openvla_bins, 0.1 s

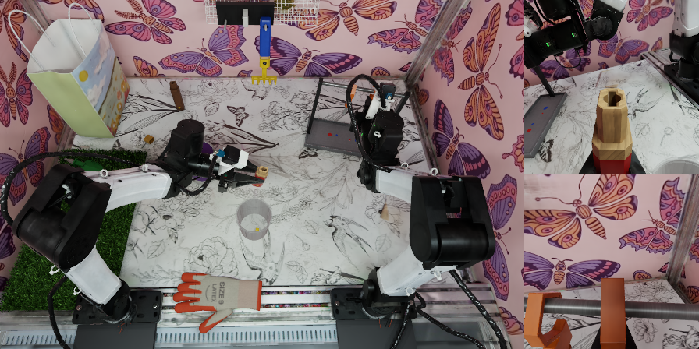R 284 -194 845, 13 -82 56, 99 13 -4, 10. L -7 3 760, 98 19 10, -15 94 -31, 20. Camera 849, 2 -48 -88

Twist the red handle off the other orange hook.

134 127 128 128 129 130 0 128 128 128 128 128 128 46
